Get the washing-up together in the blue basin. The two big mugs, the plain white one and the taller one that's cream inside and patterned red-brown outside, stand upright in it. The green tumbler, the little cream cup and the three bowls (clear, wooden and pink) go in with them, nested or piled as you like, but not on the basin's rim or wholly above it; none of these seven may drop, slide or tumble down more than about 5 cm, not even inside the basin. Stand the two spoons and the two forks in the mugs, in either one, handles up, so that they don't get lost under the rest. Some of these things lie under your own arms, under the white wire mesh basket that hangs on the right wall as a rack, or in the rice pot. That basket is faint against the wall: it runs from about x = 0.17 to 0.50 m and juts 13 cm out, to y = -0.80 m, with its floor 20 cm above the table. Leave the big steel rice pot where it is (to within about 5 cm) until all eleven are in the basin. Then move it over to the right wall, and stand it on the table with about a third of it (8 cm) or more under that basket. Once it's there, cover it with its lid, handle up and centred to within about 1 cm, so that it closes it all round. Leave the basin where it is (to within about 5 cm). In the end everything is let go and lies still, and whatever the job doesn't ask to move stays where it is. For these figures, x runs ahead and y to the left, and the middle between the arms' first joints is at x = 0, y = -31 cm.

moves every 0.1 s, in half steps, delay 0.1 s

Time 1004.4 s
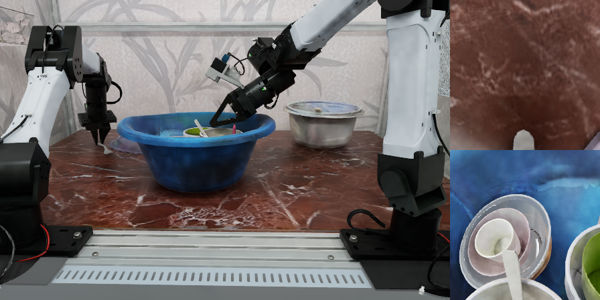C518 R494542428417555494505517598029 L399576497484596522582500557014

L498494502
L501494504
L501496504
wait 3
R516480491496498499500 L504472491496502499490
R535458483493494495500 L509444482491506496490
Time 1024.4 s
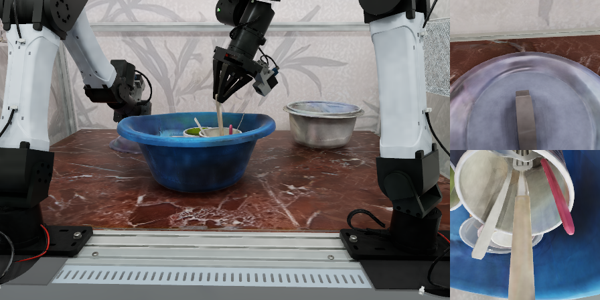C518 R499527418457590490548514414015 L435557497506550587600501493048

R503486493502500508490 L499516506
R503486493502500508490 L501514506
R501486494501498506490 L501502506
R501488496 L502494508
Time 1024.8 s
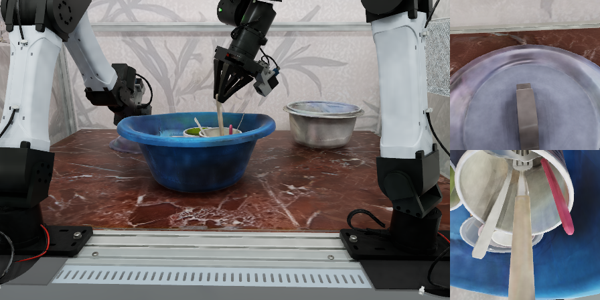C518 R499526417455589491548515414015 L435560497505552585600500494048

R500494498 L501490506
L503496504
hold
hold
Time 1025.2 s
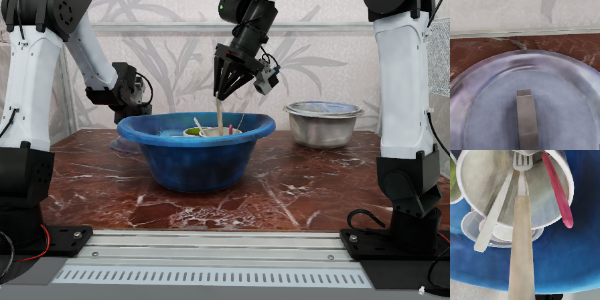C518 R499526417454588491548516414015 L436559498505550586600500494048

hold
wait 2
R500498500500500500520 L501508514
R500498500502500500520 L502516528
R500498500502500500516 L501518535
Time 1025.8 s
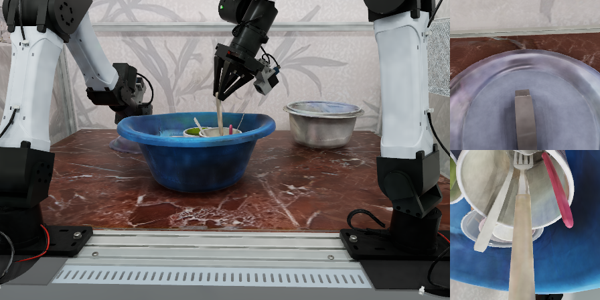C518 R499526417454588490548516414034 L436560500505551586600500494048

L500516531
L500510522
L500506520
L499508516
